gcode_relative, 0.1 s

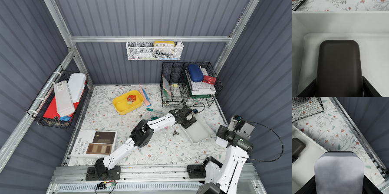R 179 -428 177, 56 -33 -76, -49 -87 1, 59. L 334 -274 24, 26 -59 -77, -91 -42 1, 62. Camera -123 55 895, 63 -1 -78, -2 -100 0

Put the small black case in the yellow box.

T1 G91 G1 X2.9 Y1.7 Z-0.8 A0.6 B0.1 C-0.4 S18.4
T2 G91 G1 X0.9 Y1.6 Z45.2 A-3.5 B-1.9 C0.6 S20.8
